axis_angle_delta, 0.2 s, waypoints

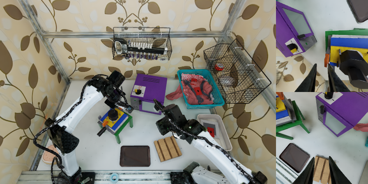R 241 -150 195, 53 34 -78, 54 -84 0, 32. L 340 69 233, 25 -18 -95, -73 61 -31, 25. Camera -123 -40 907, 63 1 -78, 0 -100 -1

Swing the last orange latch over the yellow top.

right position: 0.0 0.0 0.0; rotation: -0.55 0.84 -0.04 0.1; gripper: 3.3
left position: 0.0 0.2 -1.4; rotation: -0.62 -0.52 0.59 1.7; gripper: 2.6
